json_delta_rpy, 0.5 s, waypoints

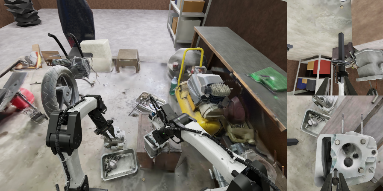R 256 -65 473, 20 32 -92, 65 -75 -12, 10. L 257 180 423, -40 -55 -73, 82 -58 -1, 21. Camera -84 -14 1118, 70 5 -71, 8 -100 1

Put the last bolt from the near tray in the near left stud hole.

{"right": {"position": {"x": -2.7, "y": -1.3, "z": -12.7}, "rotation": {"roll": 0.1, "pitch": 0.6, "yaw": -1.1}, "grip": 0.06}, "left": {"position": {"x": 0.1, "y": 0.0, "z": -0.1}, "grip": 0.23}}
